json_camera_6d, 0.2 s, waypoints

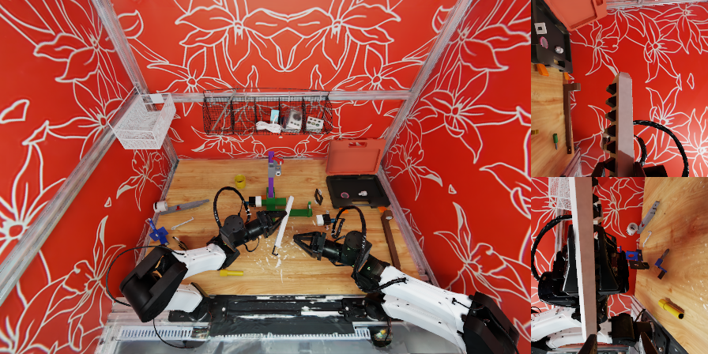R 108 210 726, -91 -21 35, 17 57 80, 28. L 62 135 755, 90 -37 24, -1 -57 -82, 21. Camera 881, -1 -65 -76
{"right": {"position": [0.108, 0.210, 0.726], "rotation": [0.368, -0.793, 0.486, 0.171, 0.571, 0.803], "gripper": 0.028}, "left": {"position": [0.062, 0.135, 0.755], "rotation": [-0.439, -0.736, 0.516, -0.013, -0.569, -0.822], "gripper": 0.021}}

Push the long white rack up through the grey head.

{"right": {"position": [0.095, 0.214, 0.695], "rotation": [0.273, -0.788, 0.552, 0.028, 0.580, 0.814], "gripper": 0.029}, "left": {"position": [0.062, 0.135, 0.755], "rotation": [-0.439, -0.735, 0.517, -0.014, -0.569, -0.822], "gripper": 0.000}}
